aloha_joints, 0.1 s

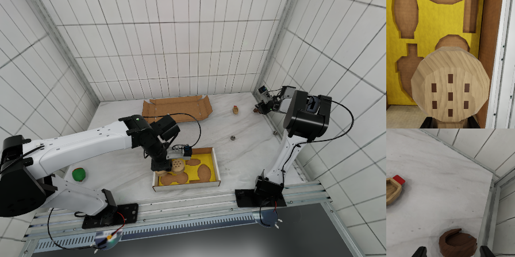R joints -23 112 70 3 -31 -46, 490 -477 102, 84 13 -53, 35 -87 34, 46. L joints -58 79 64 -63 7 31, 126 65 130, 0 -23 -97, -100 -1 0, 28. Camera -164 -1 675, 66 -7 -75, -11 -99 0
[-1.014, 1.379, 1.115, -1.107, 0.118, 0.537, 0.30, -0.406, 1.947, 1.228, 0.050, -0.541, -0.801, 0.50]

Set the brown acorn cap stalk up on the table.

[-1.018, 1.391, 1.057, -1.071, 0.104, 0.554, 0.19, -0.448, 2.000, 1.274, -0.054, -0.505, -0.971, 0.51]
